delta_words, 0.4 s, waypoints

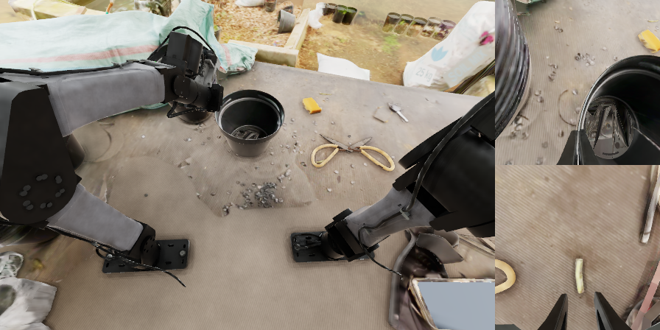R 485 496 233, 28 95 11, 37 0 -93, 29. L -80 417 472, 37 73 57, 92 -20 -34, 3. Camera 555, 1 85 52, 100 -1 0

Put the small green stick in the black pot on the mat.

R right 6 down 44 away 2 tipaway 0 open 1 L right 0 tipaway 0 close 3
